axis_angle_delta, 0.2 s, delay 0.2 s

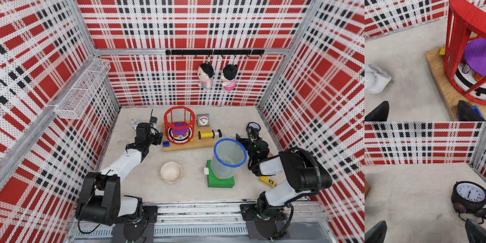R 381 -305 108, 98 -3 -22, -4 -100 0, 94. L 387 239 152, 84 -13 -53, -24 -96 -15, 82. Camera -140 91 837, 66 -2 -75, -2 -100 1

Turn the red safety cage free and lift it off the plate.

left position: -2.0 -4.4 0.7; rotation: 0.05 0.66 -0.75 19.3; gripper: 8.0
